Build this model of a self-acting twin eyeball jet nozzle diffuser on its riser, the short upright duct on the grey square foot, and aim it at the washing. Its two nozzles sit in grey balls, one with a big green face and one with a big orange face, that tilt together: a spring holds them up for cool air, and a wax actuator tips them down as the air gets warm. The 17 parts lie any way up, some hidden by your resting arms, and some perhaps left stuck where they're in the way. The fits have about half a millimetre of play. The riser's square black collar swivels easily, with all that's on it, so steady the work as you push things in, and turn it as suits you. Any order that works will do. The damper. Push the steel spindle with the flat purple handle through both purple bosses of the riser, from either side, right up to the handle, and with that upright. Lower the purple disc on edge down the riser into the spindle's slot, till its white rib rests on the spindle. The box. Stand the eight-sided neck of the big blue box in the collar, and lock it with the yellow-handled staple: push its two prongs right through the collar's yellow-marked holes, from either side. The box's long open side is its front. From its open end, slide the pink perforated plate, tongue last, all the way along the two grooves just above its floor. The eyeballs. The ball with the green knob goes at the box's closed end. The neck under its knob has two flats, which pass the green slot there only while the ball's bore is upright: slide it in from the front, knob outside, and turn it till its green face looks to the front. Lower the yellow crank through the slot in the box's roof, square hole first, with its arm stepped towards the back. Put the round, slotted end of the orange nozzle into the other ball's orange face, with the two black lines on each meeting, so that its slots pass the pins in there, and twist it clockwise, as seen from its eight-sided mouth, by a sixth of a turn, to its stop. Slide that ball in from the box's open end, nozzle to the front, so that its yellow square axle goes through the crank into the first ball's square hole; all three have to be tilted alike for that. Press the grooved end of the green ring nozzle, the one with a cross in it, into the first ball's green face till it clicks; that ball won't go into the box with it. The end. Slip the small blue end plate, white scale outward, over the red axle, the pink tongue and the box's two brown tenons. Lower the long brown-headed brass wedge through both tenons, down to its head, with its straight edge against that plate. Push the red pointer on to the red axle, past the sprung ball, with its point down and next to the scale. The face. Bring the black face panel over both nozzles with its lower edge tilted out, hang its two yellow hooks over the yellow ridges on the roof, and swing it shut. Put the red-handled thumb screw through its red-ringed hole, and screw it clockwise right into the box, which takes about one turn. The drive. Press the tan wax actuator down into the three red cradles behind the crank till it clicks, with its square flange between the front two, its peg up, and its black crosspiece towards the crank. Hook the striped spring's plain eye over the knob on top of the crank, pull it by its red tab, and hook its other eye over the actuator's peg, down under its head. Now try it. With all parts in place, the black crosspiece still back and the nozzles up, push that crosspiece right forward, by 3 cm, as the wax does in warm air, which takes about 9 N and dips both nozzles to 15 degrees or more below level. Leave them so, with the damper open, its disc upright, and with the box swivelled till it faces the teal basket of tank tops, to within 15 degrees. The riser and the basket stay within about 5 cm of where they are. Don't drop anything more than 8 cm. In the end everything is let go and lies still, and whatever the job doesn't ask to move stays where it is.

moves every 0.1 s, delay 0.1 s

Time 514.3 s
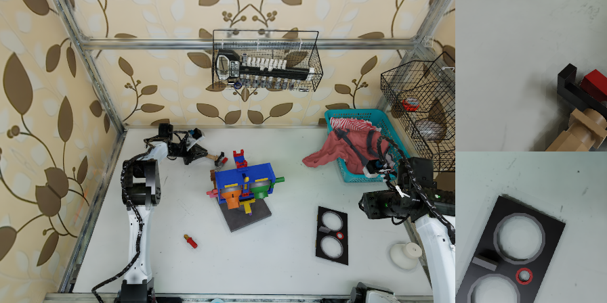C550 R595672339495588547599500511029 L475717426585547525530496405009

hold
hold
R490492502503497499540 L500493500
R480485505506493498540 L500485500
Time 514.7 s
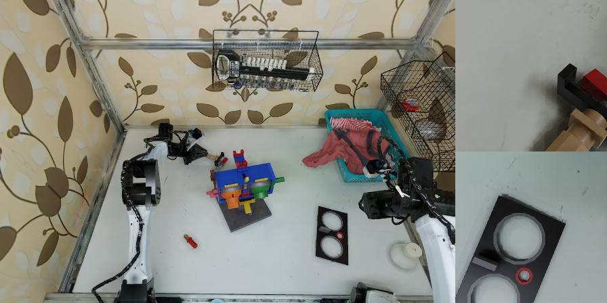C550 R595672339495588547599500511038 L475717426585547524530496405009

R473477507509490497540 L500472499501500500491
R473474508510491496522 L500459499
R475474509511492496512 L502444492505501499491
R476475510510493497500 L503429484509502498491
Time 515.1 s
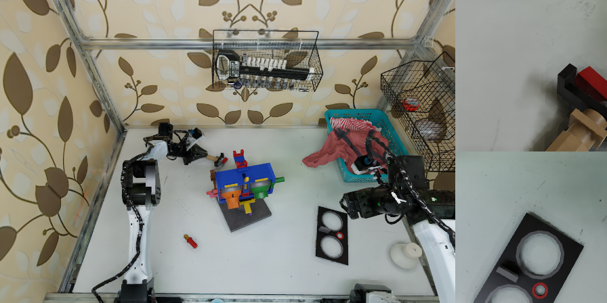C550 R585666341489584553597496526089 L475717425584549522530492405009

R477475511511494497500 L505415477512504498491
R477474512511494498500 L506409474514505497491
R476475512511494498500 L507412472514505497491
R476474513512494499500 L508421467511506496491
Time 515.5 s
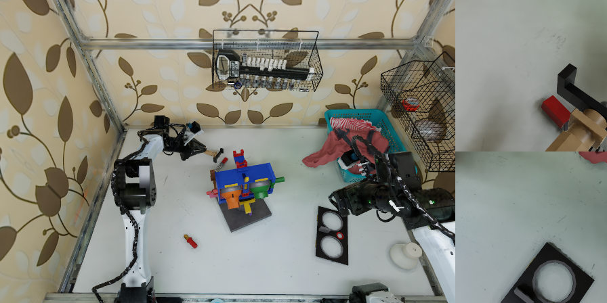C550 R576658343483579559592492538089 L475700419584548524529498404009

R475475514512493499500 L508426465510506496491
R475475515512493500500 L509427464509507495491
R474474516512493500500 L509426461509507495491
R473473516512493501500 L509423460510507494491
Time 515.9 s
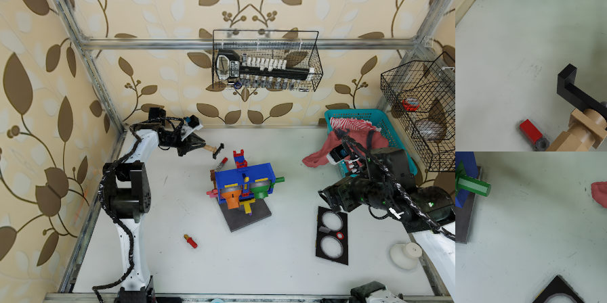C550 R565650345475571565586486548089 L476682410585547524525505403009

R472473516512493501500 L509423458509507494492
R472472516512493502500 L509424457509507494492
R471472515513492502500 L509426457509508494492
R471471515513492502500 L509426457509508494492
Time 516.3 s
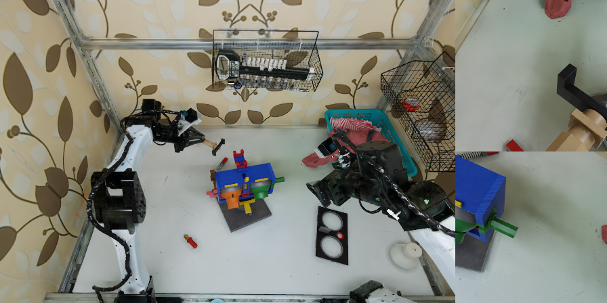C550 R557644347467565568582484555089 L477667402586545524522509403009

R473473515512492502500 L509423457510508494492
R475474515512493503500 L509420456510507494492
R481480513510495503500 L511420454510508493492
R485485510508496502500 L513421452510508493492
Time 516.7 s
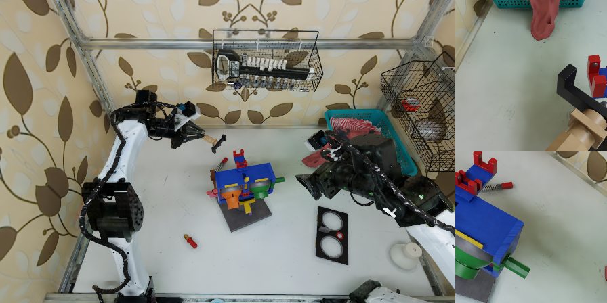C550 R549637350459558571577480561089 L479651394587544522517514403009

R490488508505498502500 L527437456507509493492
R492491506504498501500 L541452460505510493492
R494493505503499501500 L552472469502511493492
R495495504 L555484479501510492492
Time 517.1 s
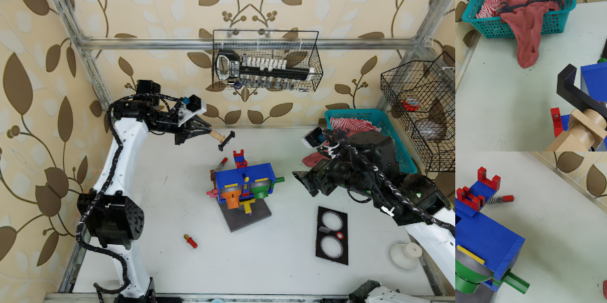C550 R547635351457555572576478562089 L491638383590541515508518402009

R495495504 L553493488500508493492
R495495504 L552495493500507493492
R496496504 L553496497501506493492
R498497503 L553504501500506494492
